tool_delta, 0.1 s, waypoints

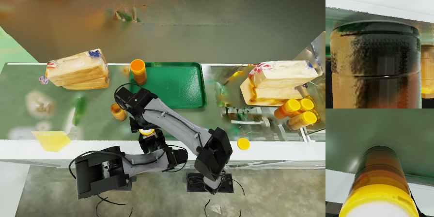R -59 676 201, 0 100 2, 98 0 19, 69. L -56 735 194, -35 45 82, -92 -1 -39, 61. Camera 813, 2 92 39, 100 -2 0

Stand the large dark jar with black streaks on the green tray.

R498502500499500504459 L502500501499501499459
